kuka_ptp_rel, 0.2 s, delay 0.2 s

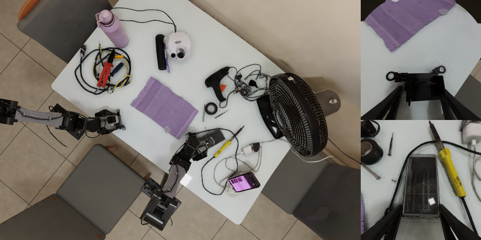R joints 8 89 33 1 20 24, 338 -312 24, 57 -25 -78, -39 -92 1, 72. L joints -62 58 8 3 -13 -14, 153 113 20, 51 -47 -72, -68 -73 0, 73. Camera 296 -205 1320, 6 4 -100, 62 -79 0

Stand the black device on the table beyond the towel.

R: GRIP(63.4)
L: PTP_REL {A1 0.20, A2 0.07, A3 -0.23, A4 0.17, A5 0.44, A6 0.24}
L: GRIP(59.6)
